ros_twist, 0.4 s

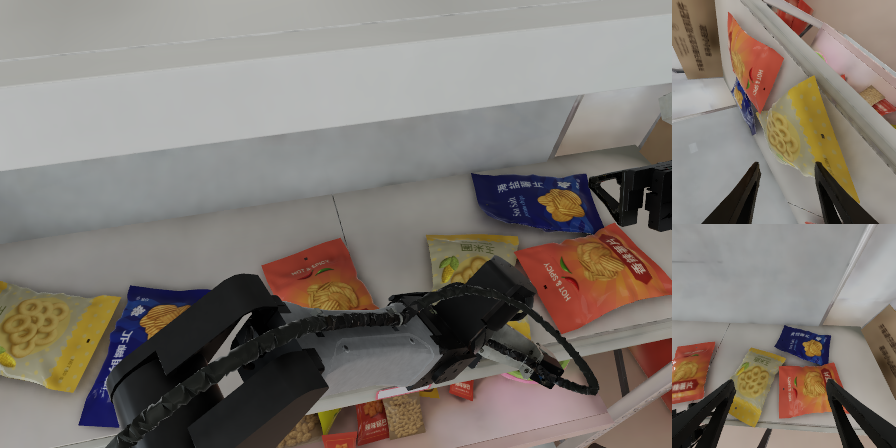R 308 -319 291, 84 16 -52, 18 -98 0, 93. L 250 -174 90, 51 -54 -66, -45 48 -75, 55. Camera -63 69 682, 64 -5 -76, -8 -100 0

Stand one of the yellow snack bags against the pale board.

right_twist: {linear: {x: 0.000, y: 0.000, z: -0.001}, angular: {x: 0.00, y: 0.00, z: 0.00}}
right_gripper: {position: 0.093}
left_twist: {linear: {x: -0.032, y: 0.024, z: -0.057}, angular: {x: -0.31, y: -0.30, z: -0.02}}
left_gripper: {position: 0.054}
